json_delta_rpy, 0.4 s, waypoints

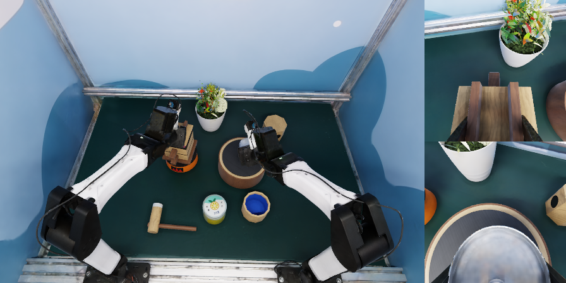R 408 -122 138, 67 25 -70, 35 -94 0, 73. L 441 142 197, 74 -16 -66, -20 -98 0, 50. Camera -80 7 901, 56 1 -83, 3 -100 1

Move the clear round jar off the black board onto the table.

{"right": {"position": {"x": 4.4, "y": 0.4, "z": 29.6}, "rotation": {"roll": 1.5, "pitch": -4.6, "yaw": -0.2}, "grip": 0.34}, "left": {"position": {"x": -2.5, "y": 1.0, "z": 12.0}, "rotation": {"roll": -0.3, "pitch": -0.5, "yaw": 0.2}, "grip": 0.08}}
